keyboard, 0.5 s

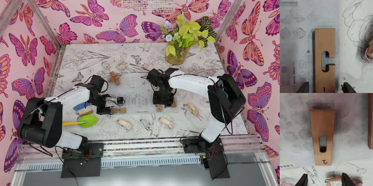R 122 773 349, -1 100 -10, 99 -1 -15, 45. L -152 795 333, 41 91 0, 4 -2 -100, 45. Camera 825, 1 88 48, 100 -1 0

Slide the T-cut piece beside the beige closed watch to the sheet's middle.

L> f6
